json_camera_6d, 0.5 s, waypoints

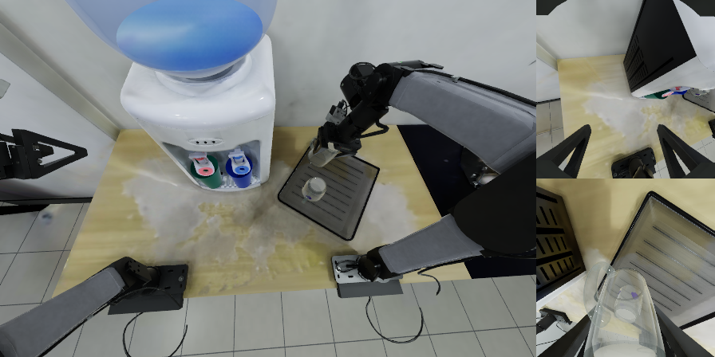R 179 -82 517, -28 40 87, 96 16 23, 63. L -380 -51 299, 26 -19 95, 96 10 -25, 92. Camera 563, 3 -42 -91
{"right": {"position": [0.179, -0.082, 0.517], "rotation": [0.044, -0.903, 0.427, 0.960, 0.156, 0.231], "gripper": 0.063}, "left": {"position": [-0.380, -0.051, 0.299], "rotation": [0.045, -0.978, -0.206, 0.964, 0.097, -0.247], "gripper": 0.092}}

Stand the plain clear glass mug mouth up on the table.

{"right": {"position": [0.135, -0.062, 0.459], "rotation": [0.080, -0.908, 0.410, 0.803, 0.303, 0.514], "gripper": 0.045}, "left": {"position": [-0.295, -0.032, 0.298], "rotation": [0.069, -0.932, -0.356, 0.841, 0.246, -0.482], "gripper": 0.092}}
